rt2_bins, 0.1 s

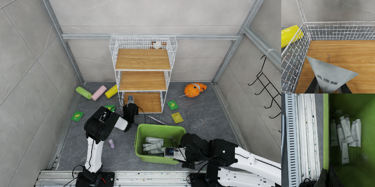R 70 -105 160, 11 50 -86, 99 -8 8, 3. L 468 131 58, 93 0 -37, -1 -100 -1, 27. Camera -129 59 883, 65 1 -76, 1 -100 0

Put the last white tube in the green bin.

0 128 128 128 128 128 128 255 126 128 134 128 128 128 255
